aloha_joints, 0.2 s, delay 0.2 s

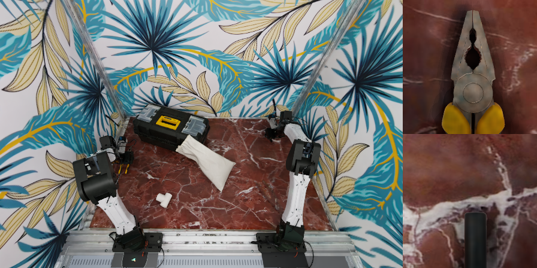R joints -12 143 120 -39 -11 -19, 584 -397 14, 47 8 -88, 17 -99 0, 38. L joints 26 109 64 -16 13 22, 404 461 17, 49 1 -87, 1 -100 -1, 69. Camera -104 48 868, 63 -1 -78, 0 -100 2
[0.458, 1.911, 1.109, -0.285, 0.227, 0.390, 0.75, -0.215, 2.491, 2.093, -0.681, -0.184, -0.333, 0.41]

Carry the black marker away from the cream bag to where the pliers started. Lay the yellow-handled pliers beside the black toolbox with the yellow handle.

[0.468, 1.870, 1.109, -0.373, 0.238, 0.407, 0.76, -0.220, 2.455, 2.077, -0.722, -0.190, -0.338, 0.43]
